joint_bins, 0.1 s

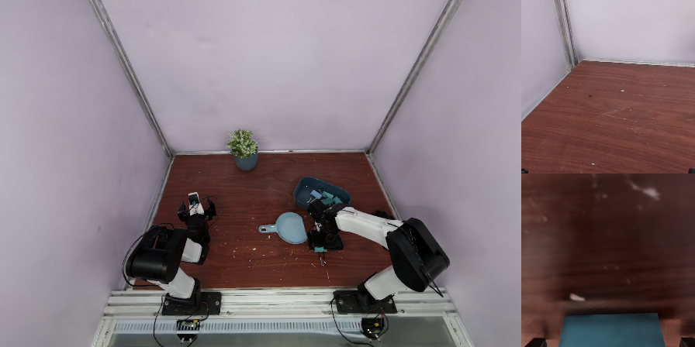R joints 32 88 47 -52 -1 32, 187 -185 21, -8 -1 -100, -2 -100 1, 72. L joints -7 90 10 73 -26 2, 354 333 119, 94 32 -12, 31 -95 -9, 87. Camera -122 53 874, 64 1 -77, -1 -100 -1

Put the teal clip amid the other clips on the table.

124 129 144 114 132 123 212 128 128 128 128 128 128 255
